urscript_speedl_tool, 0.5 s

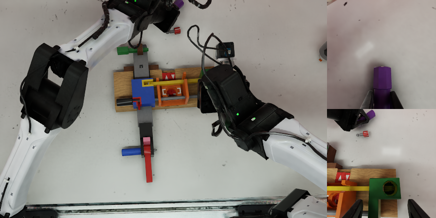R 148 754 309, -8 72 69, 99 1 11, 59. L 54 836 552, 46 72 52, 75 0 -66, 19. Camera 854, 4 95 31, 100 -4 0

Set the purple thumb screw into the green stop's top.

speedl(in_tool([0.017, 0.001, -0.012, 0.00, 0.00, 0.00]), a=5) # right
rq_move(90) # right
speedl(in_tool([0.060, -0.002, -0.089, -0.03, 0.00, 0.04]), a=5) # left
rq_move(255) # left
